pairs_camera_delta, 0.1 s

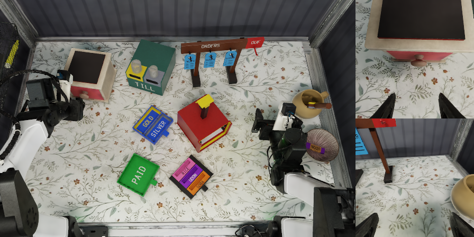R 312 -17 898, 4 -75 65, 100 7 1, 91. L -346 -48 912, 5 -24 97, 99 10 -3, 55. Camera 928, 1 -40 -92

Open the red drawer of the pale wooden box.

L: position x=+6 y=-4 z=+4 rotation rx=-0.6 ry=+1.2 rz=+1.7 grip=-1
